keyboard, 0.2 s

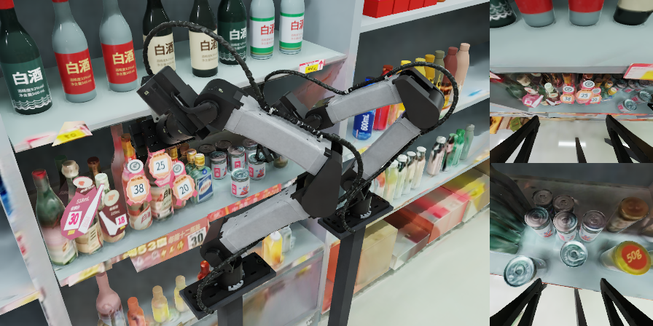R 66 665 1102, -47 72 50, 72 -1 69, 80. L -194 452 818, -51 54 67, 80 1 60, 93. Camera 777, 0 54 84, 100 0 0

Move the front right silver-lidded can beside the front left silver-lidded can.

R> f1 w5
